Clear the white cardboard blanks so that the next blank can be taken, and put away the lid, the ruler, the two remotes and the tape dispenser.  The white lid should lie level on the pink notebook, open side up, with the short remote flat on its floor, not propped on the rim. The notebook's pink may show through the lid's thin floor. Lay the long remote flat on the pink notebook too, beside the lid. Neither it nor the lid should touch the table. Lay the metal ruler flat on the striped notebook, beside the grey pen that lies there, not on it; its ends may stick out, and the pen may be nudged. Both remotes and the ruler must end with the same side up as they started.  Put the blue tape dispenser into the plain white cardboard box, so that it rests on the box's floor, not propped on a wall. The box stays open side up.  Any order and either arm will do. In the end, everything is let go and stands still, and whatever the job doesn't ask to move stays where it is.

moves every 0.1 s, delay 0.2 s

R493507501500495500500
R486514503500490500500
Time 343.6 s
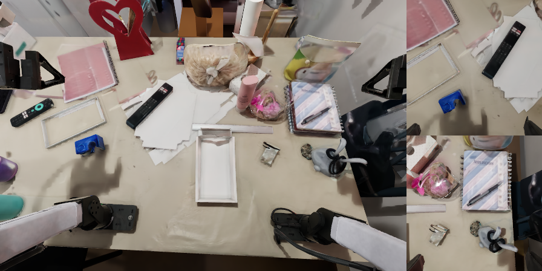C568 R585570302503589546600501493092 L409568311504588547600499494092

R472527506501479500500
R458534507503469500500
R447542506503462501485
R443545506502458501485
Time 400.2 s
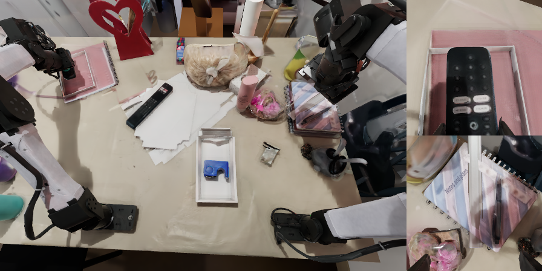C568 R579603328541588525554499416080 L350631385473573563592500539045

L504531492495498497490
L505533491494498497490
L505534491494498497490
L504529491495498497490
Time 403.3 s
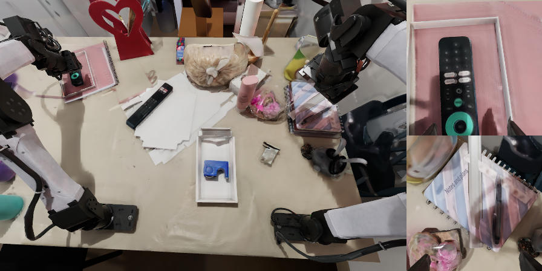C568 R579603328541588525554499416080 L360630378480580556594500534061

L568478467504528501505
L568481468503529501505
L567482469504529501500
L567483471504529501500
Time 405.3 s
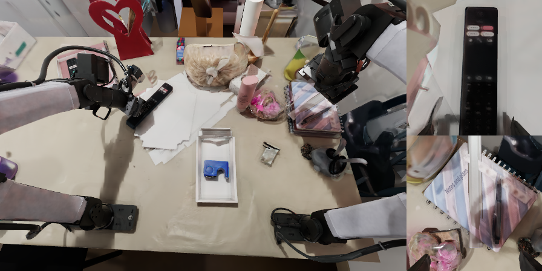C568 R579603328541588525554499416080 L435632337532584543582498442067

L502493501502502499500
L501498500
hold
hold
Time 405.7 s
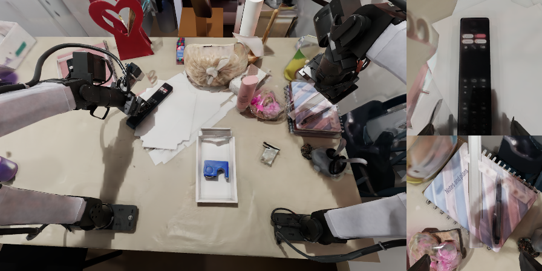C568 R579603328541588525554499416080 L436629337535582545580499440067

hold
L501510502
L504519504
L505526502
L505533498496500500500
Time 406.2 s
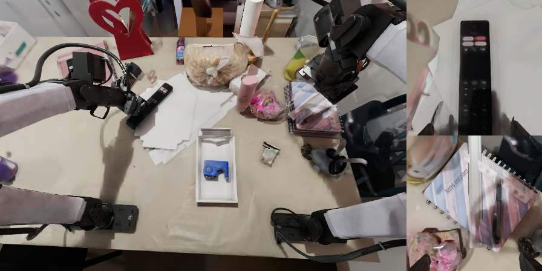C568 R579603328541588525554499416080 L436629337535581546580500440067

L504532496494499501500
L502528496494499501500
L502524497495499500500
L500524497496498500500
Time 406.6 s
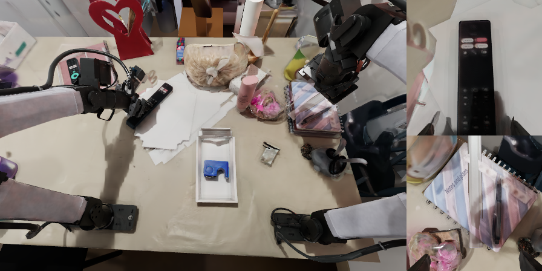C568 R579603328541588525554499416080 L438633339536580548579501439067

L500525496495498501500
L500524496495498501500
L500524497495498501500
L500522496495498501500
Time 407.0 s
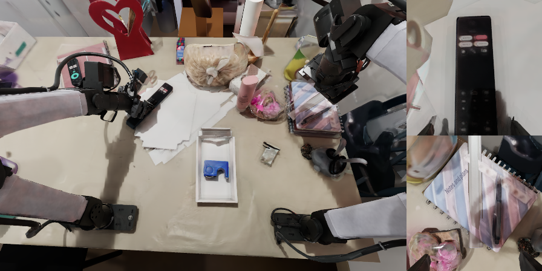C568 R579603328541588525554499416080 L438636340536580548579501438067

L500519495495498501500
L500516496495498501500
L499515496496498501500
L499515497496498501500
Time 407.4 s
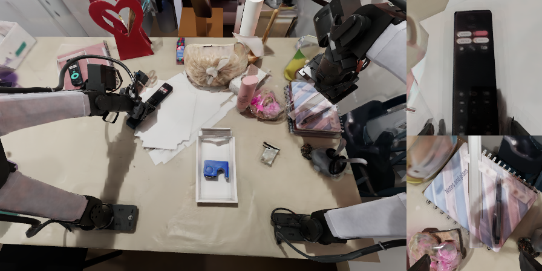C568 R579603328541588525554499416080 L438638340536580548579501438067

L499515496496498501500
L499513496496498501500
L499507498497498500500
L499503500
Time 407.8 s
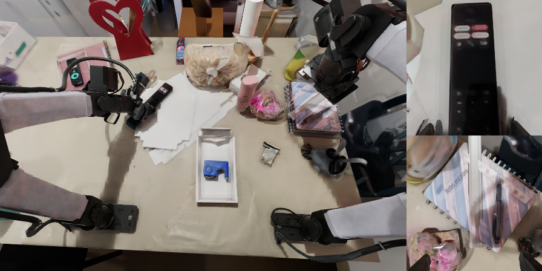C568 R579603328541588525554499416080 L438641339536581546579500439067

hold
hold
hold
L500500501500500500491
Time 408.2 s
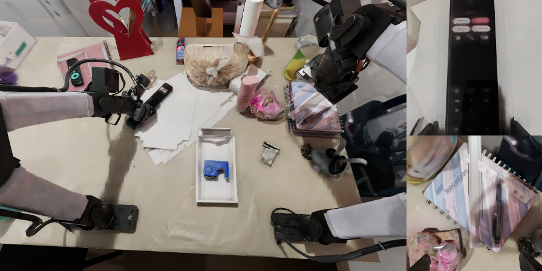C568 R579603328541588525554499416080 L438642338535582545580499440067

L500500501500500500491
L500500501500500500482
L500500501500500500482
L500500501500500500482
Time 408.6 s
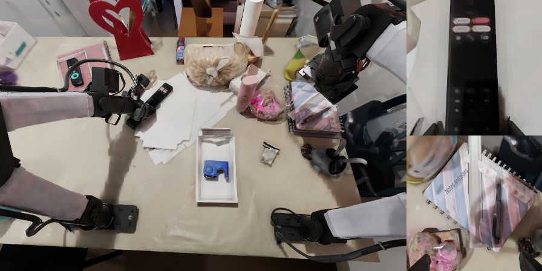C568 R579603328541588525554499416080 L438642338535582545580499440056

L500500500500501500482
L500500500500501500491
L500499501500500500491
L501478506500500500491
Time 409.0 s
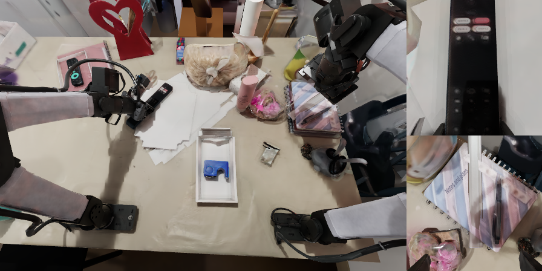C568 R579603328541588525554499416080 L438642339535582546580499440045

L503457512
L495448516503497500490
L487442518507494500490
L470442524510485500490
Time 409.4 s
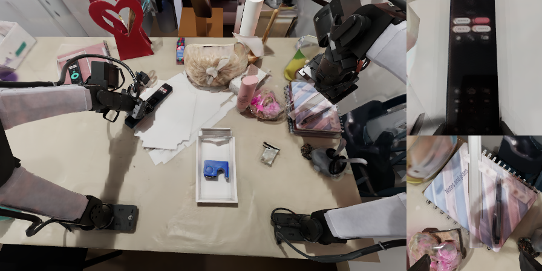C568 R579603328541588525554499416080 L438640338534585539580495440045

L455444529511478500490
L440452531510471500490
L433458530508467500490
L430463532508465501490
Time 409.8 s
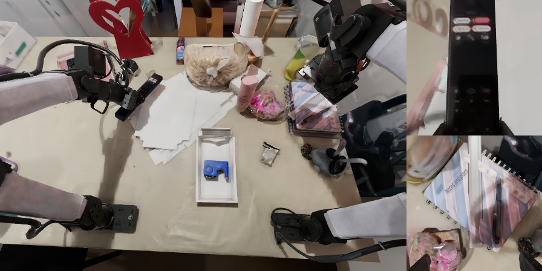C568 R579603328541588525554499416080 L429630343527585544588497452045

L429467534507464501490
L431476538505465501490
L432485540503465501490
L439492547503467501490
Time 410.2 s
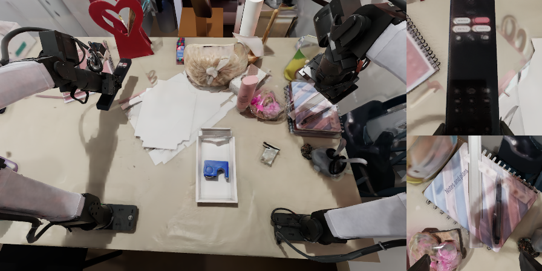C568 R579603328541588525554499416080 L408623352509583554599499485045

L445495554504469501490
L454500559505472501490
L460503560504474502490
L467502554504478502490
